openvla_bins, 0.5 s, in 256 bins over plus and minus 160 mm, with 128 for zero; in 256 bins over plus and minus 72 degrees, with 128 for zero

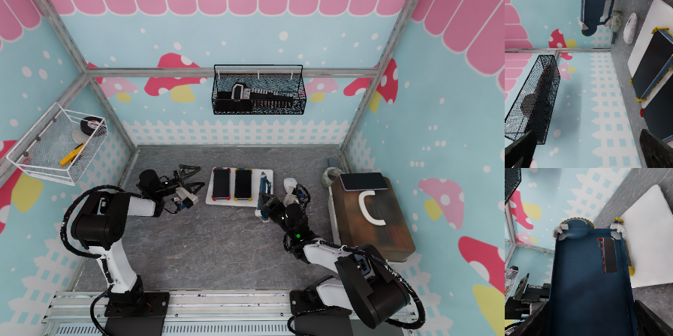R 54 122 857, -50 -49 71, 47 54 70, 79. L -209 36 891, 91 -31 27, -1 64 77, 100. Camera 896, 1 -63 -78

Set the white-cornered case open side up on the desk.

186 168 145 116 183 88 187 128 127 128 128 128 128 255
